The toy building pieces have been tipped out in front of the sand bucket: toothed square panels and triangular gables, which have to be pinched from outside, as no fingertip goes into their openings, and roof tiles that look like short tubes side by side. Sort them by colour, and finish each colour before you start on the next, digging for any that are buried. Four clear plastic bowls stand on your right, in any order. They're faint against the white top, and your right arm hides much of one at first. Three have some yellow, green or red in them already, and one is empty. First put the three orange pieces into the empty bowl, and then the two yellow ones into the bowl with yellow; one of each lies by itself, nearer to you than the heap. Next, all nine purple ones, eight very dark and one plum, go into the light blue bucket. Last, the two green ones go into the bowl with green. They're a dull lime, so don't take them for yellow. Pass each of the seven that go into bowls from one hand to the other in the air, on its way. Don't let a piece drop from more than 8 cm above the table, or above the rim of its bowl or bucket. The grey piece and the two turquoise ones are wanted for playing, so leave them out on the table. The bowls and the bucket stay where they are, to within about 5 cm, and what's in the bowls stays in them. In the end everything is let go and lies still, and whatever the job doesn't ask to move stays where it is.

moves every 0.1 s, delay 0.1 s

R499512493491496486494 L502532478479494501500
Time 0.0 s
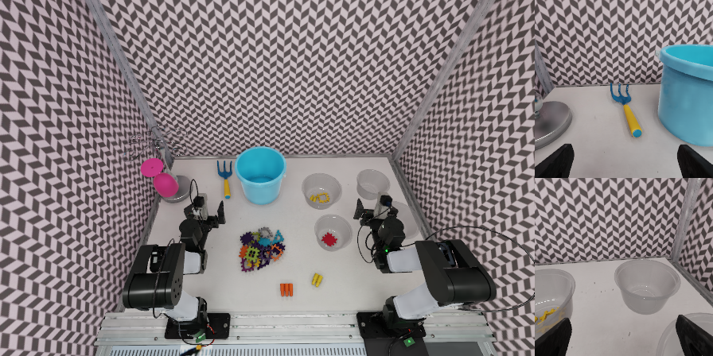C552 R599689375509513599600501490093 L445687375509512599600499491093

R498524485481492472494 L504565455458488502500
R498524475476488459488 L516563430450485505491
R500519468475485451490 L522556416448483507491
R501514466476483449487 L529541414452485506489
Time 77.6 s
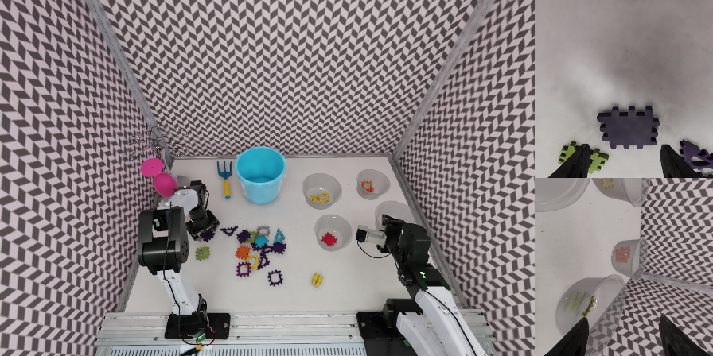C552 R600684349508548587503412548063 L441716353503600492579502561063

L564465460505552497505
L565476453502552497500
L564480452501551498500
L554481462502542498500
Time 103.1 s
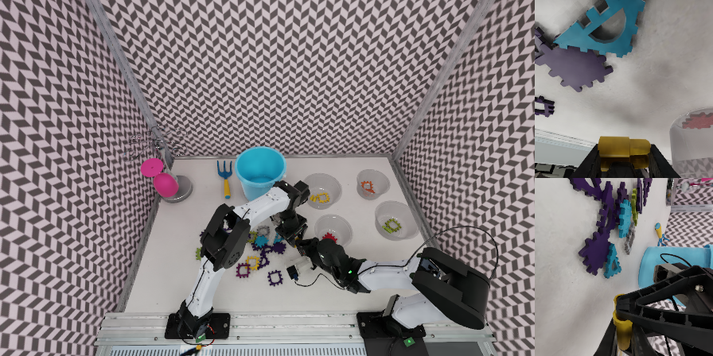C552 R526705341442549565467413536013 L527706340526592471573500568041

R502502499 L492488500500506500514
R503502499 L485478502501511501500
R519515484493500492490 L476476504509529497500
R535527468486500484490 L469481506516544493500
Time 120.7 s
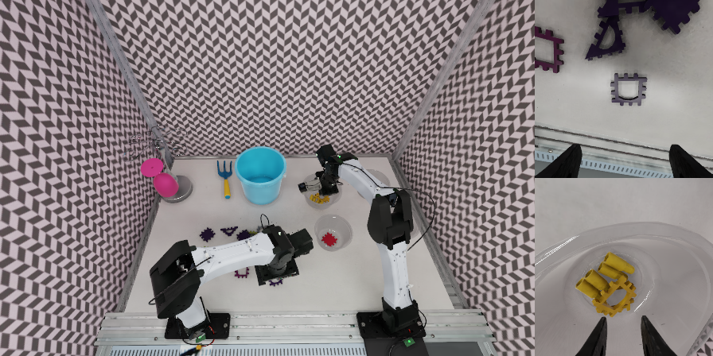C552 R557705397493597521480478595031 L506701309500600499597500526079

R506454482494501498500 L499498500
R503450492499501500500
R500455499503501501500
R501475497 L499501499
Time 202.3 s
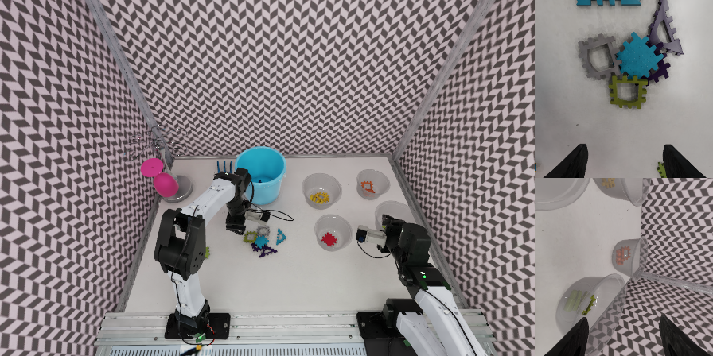C552 R601684349508549587503413549064 L476702355510599492484494401068

L501496499
L501497500
L501498500
hold
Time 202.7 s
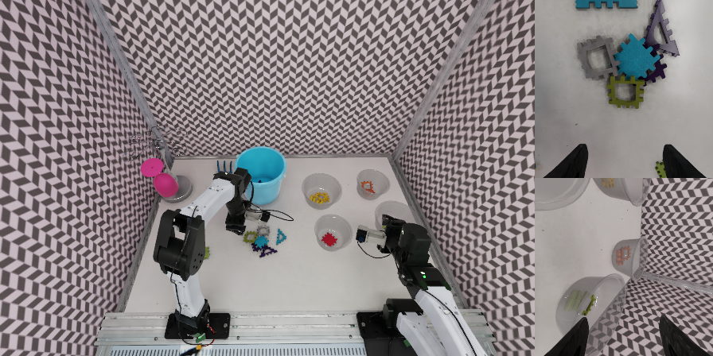C552 R601684349508549587503413549064 L476701354510599492484494401068

hold
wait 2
L504502499500511500500
L508505496499522500500
L515508493498533500500
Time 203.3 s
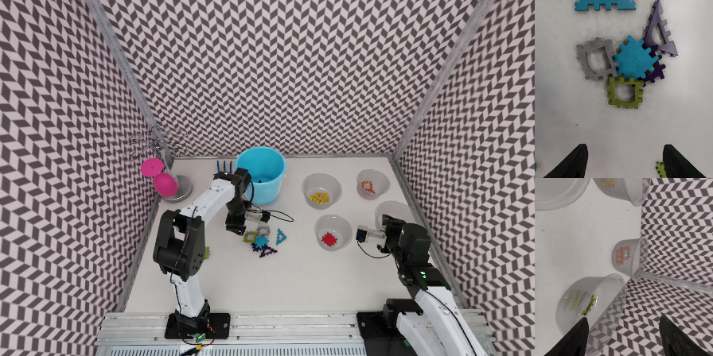C552 R601684349508549587503413549064 L477701354510599492481494402068

L519512491497540500500
L521516493497543500500
L522518496497543500500
L525522497498539500500
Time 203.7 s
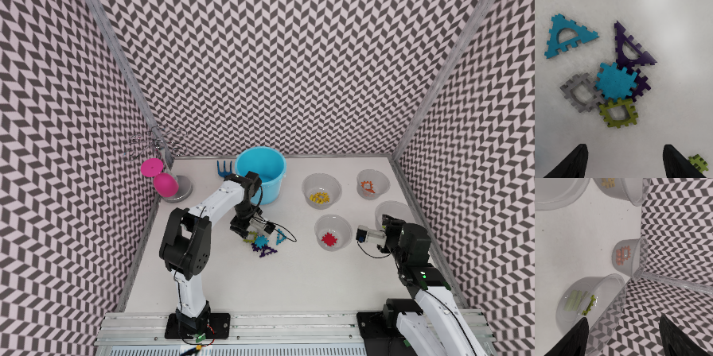C552 R601684349508549587503413549064 L483704350508599487447493415068

L529525496499536500500
L526528492498526501500
L521530492498517502500
L511523497499509502500
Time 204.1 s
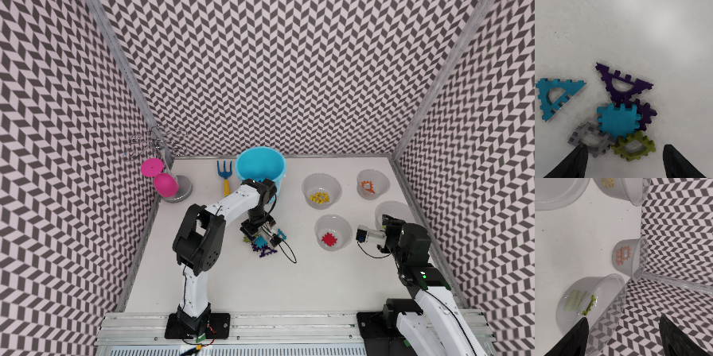C552 R601684349508549587503413549064 L493710346504598483423492437068

L502517500499504503500
L498512502499502503500
L496511503499502503500
L498516504500502502500
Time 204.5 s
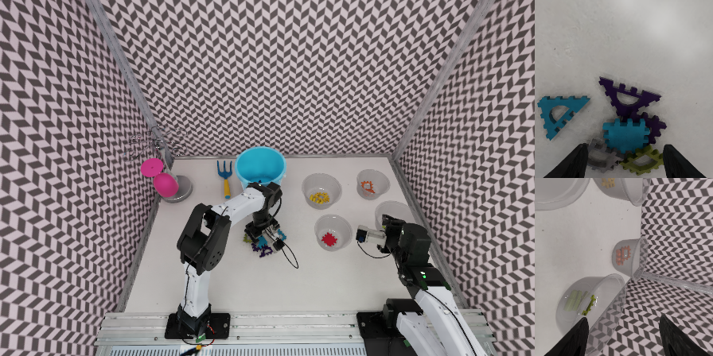C552 R601684349508549587503413549064 L495712345503598482420492440068

L500522505
L498525501
L495524497499501503500
L495517497499501503500
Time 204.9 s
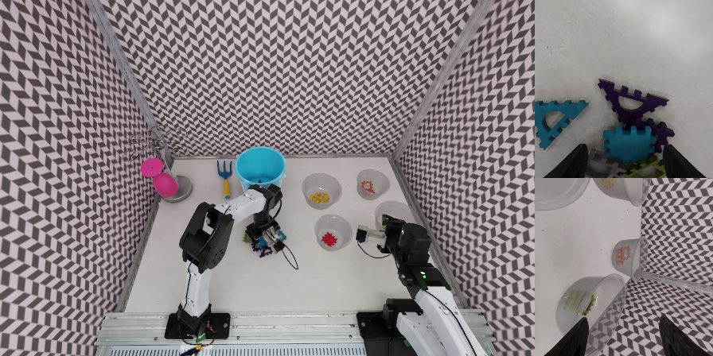C552 R601684349508549587503413549064 L495716345503598482420492441068

L497511500
L498508502
L498508501
L497508501
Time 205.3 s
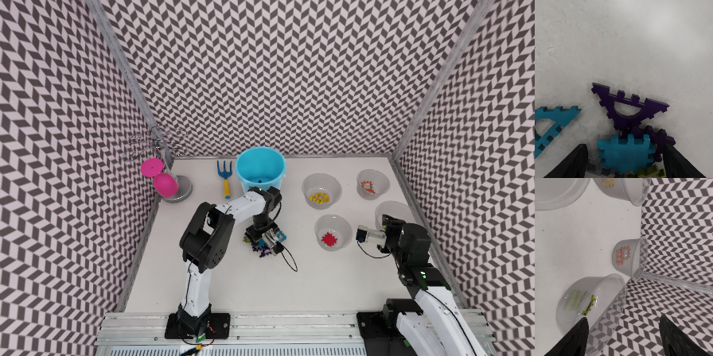C552 R601684349508549587503413549064 L495718345503598482420492441068

L498506500
L498503500
hold
hold
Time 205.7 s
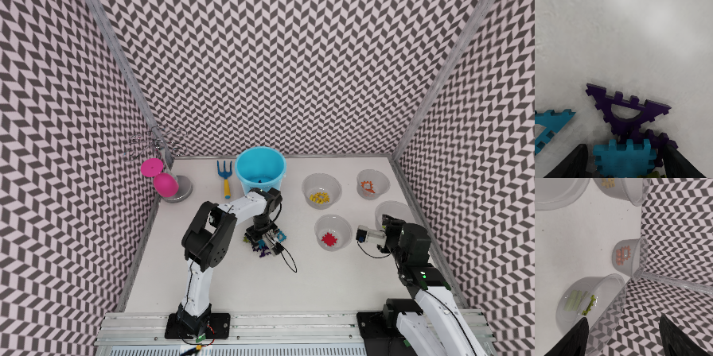C552 R601684349508549587503413549064 L494720345501598481420489441068

L500500500500501500464
L500500500500500500464
L500500500500500500479
L500500500500500500484
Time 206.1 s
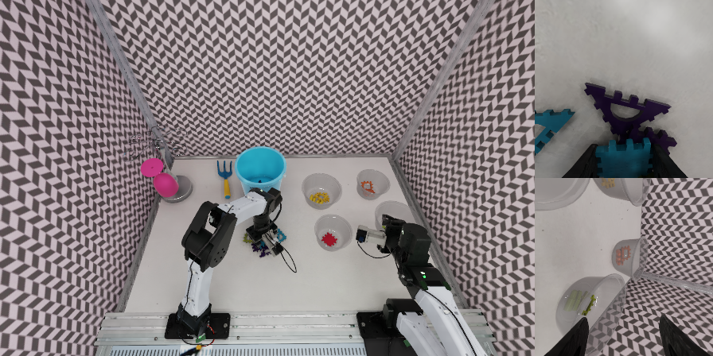C552 R601684349508549587503413549064 L494720345500598482419489442048

L500500500500500500484
L500500500500500500484
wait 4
L500496494498499501490
L501492488497499502490
L503481486498495502490
L504469486500491503490
L495466481506476504490
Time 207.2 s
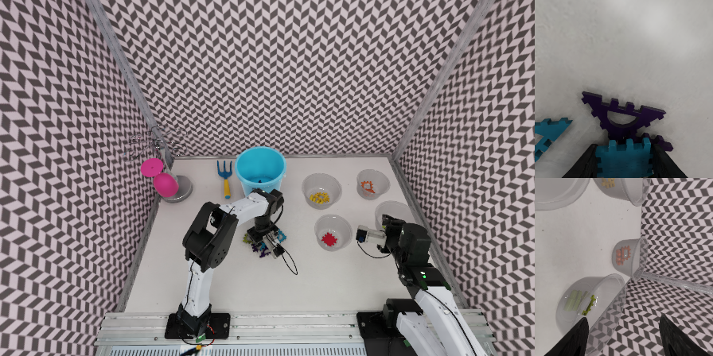C552 R601684349508549587503413549064 L495719342498598479420486442048

L487465476513463505490
L476476465515456506490
L472489460515455505490
L479508471512467503490
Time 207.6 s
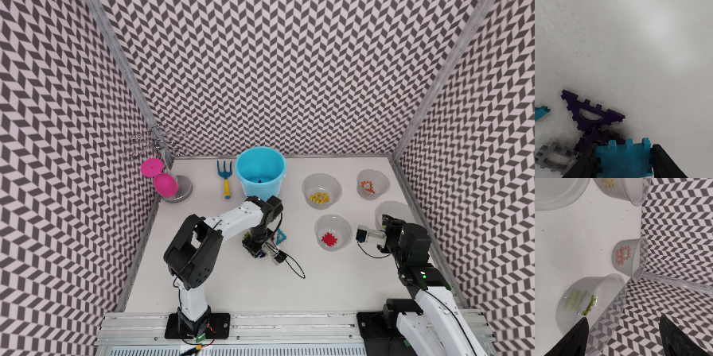C552 R601684349508549587503413549064 L490712331496599487439487422048

L488520483509479501490
L496522495505489500490
L498519498503495500490
L501510502502497499490
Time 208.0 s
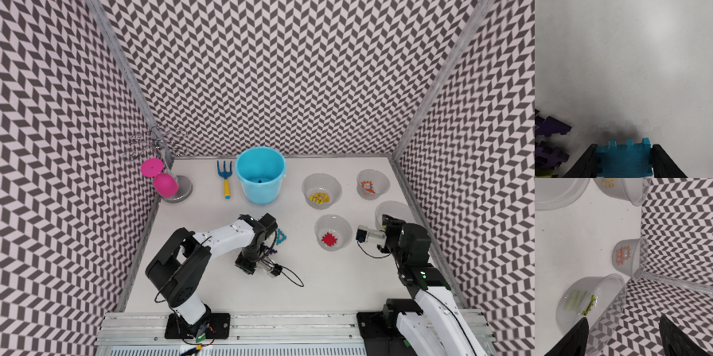C552 R601684349508549587503413549064 L483718322493599490455488412048

L502505502502497499490
L502501503502497499490
L502500503502497499490
L501499502502498499516
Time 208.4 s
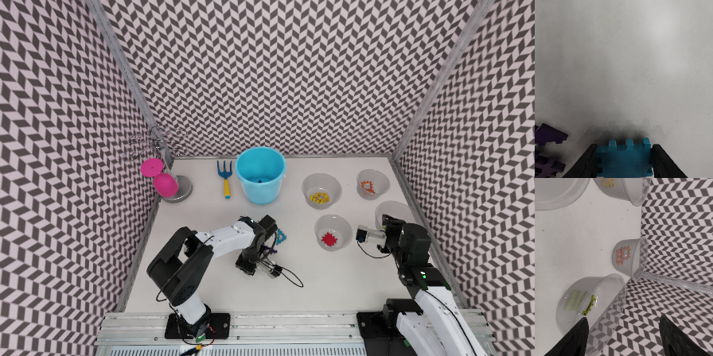C552 R601684349508549587503413549064 L483720322493599490455488411048

L501499502501498499516
L497487497499494501514
L493475492498490504500
L497466498500473504500
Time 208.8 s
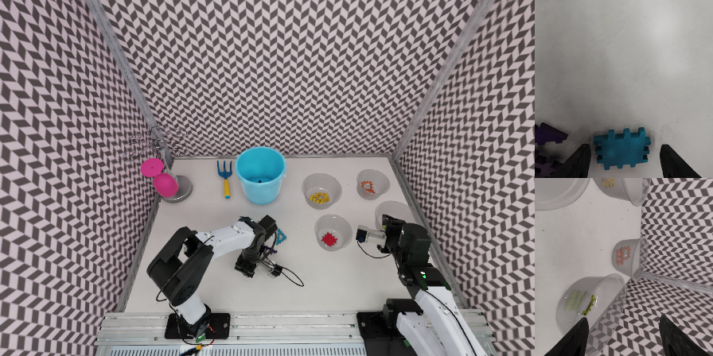C552 R601684349508549587503413549064 L483719321492599490458487410063

L504460508504458503500
L509467515506449503500
L509476516505445503500
L507483513504444504500
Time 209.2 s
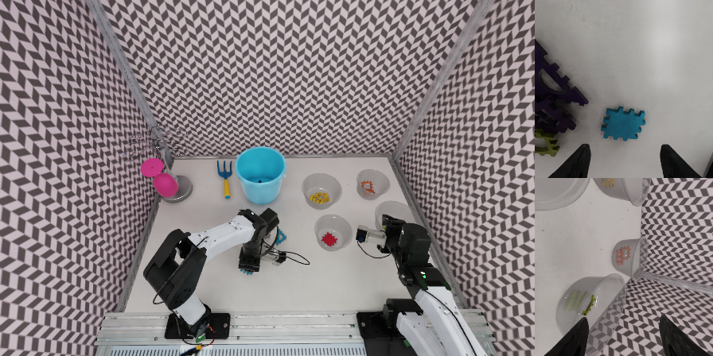C552 R601684349508549587503413549064 L485710324494599491492490401063

L506488513503444505500
L505491513502443505505
L505490515503443505505
L505490516503443504500
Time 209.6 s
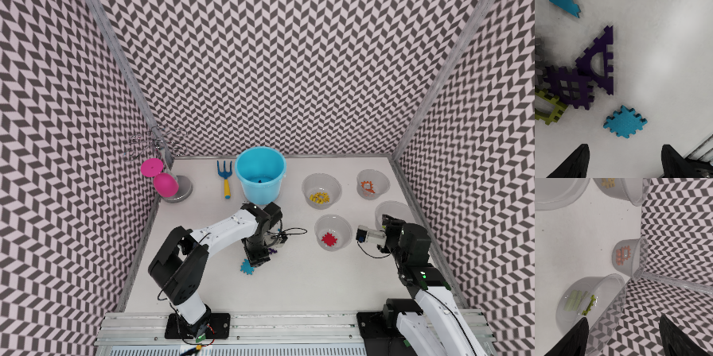C552 R601684349508549587503413549064 L488708327494599491543494410066

L505489516504443504500
L505490516503443504500
L505490515503443504500
L505490516503443505500
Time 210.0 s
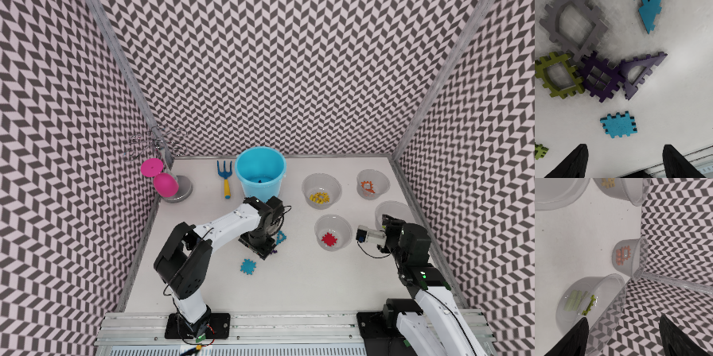C552 R601684349508549587503413549064 L490705331495600492583499444067

L505490515503443505500
L505490516503445504500
L505490515503446504500
L504491515502458502500
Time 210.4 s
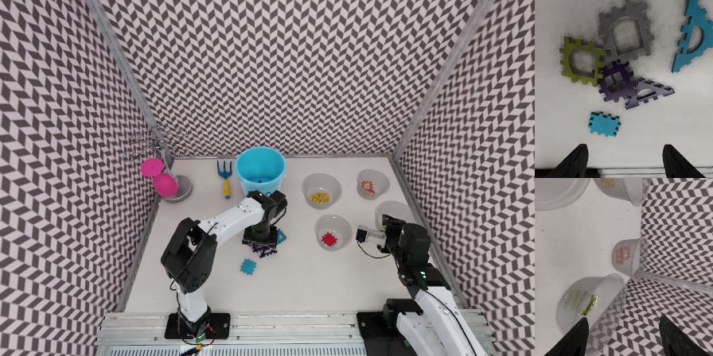C552 R601684349508549587503413549064 L493703336495600492600504492067

L505492514502470501500
L502494509501482501500
L500495506500490501500
L498496503500494501500
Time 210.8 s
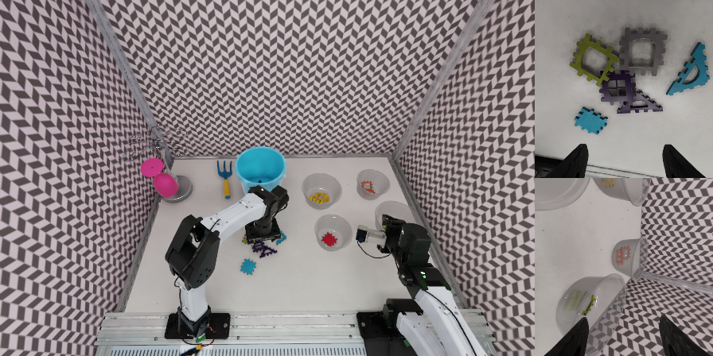C552 R601684349508549587503413549064 L495702339496600493598505521067

L498497503500497501500
L498497503
L498497503
L499497503
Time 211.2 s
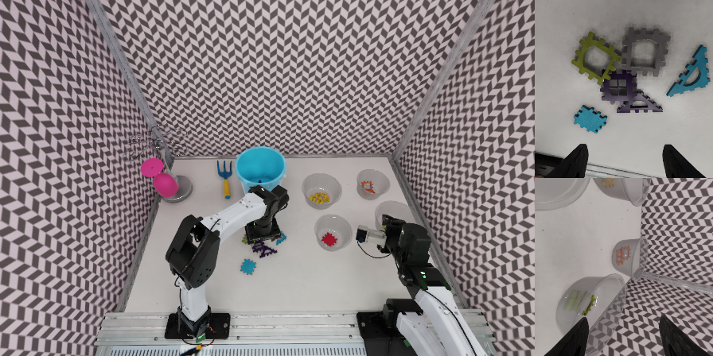C552 R601684349508549587503413549064 L495702339496600493597506523067

L499498503
L499499502
hold
hold
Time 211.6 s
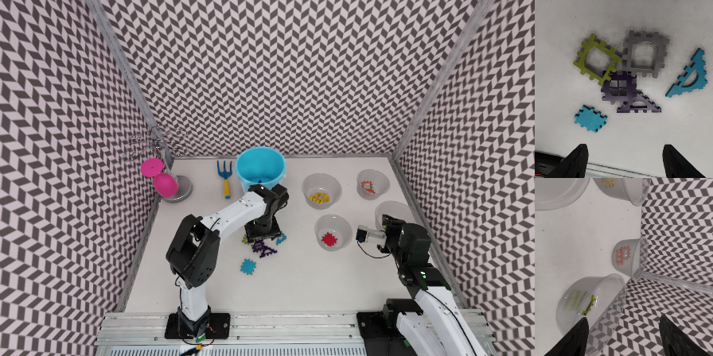C552 R601684349508549587503413549064 L495701340496600493597506524067

hold
hold
L500513511501499494500
L501527520502498488500
L492541514498497490500
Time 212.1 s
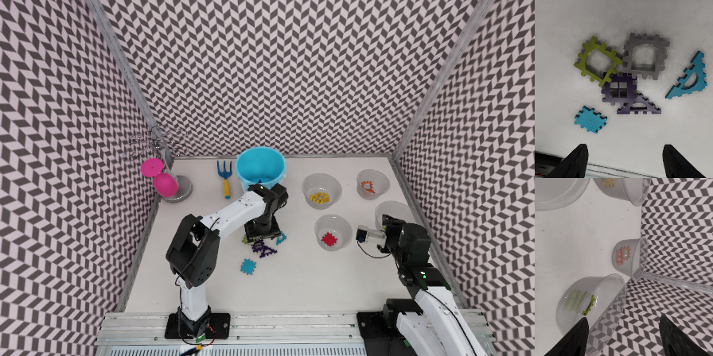C552 R601684349508549587503413549064 L494702341498600493596504526067

L487549502495498495500
L494535497496501497500
L502519498498502496500
L507506501501503495500
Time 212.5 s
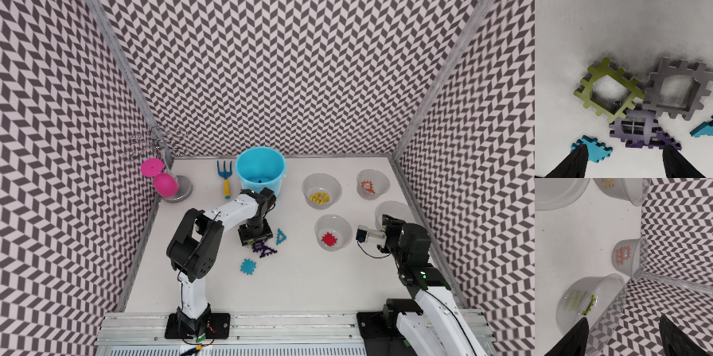C552 R601684349508549587503413549064 L489714343500599488595504531067

L506503500501502496500
L506508500501502496500
L507514501502502496500
L504519497500502497500
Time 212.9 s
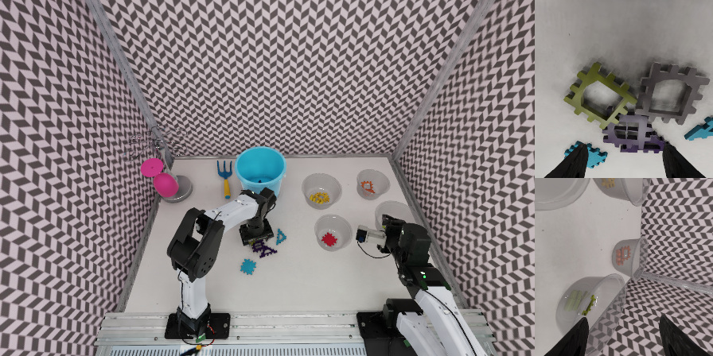C552 R601684349508549587503413549064 L490715344502599490595501531067

L501521494498502499500
L501516493
L502510495
L502505497
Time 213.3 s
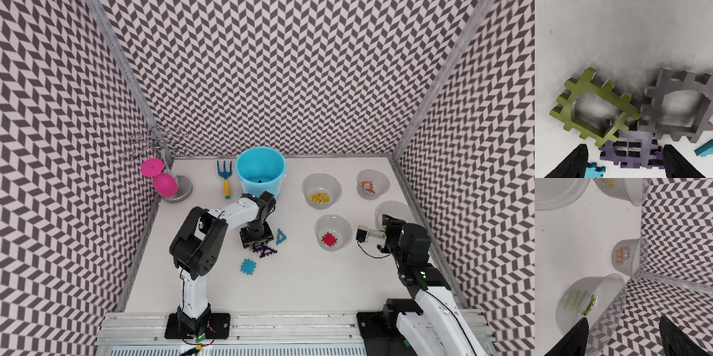C552 R601684349508549587503413549064 L490720343502599489595501531067

L502504496
L502504496
L502504495
L502503496
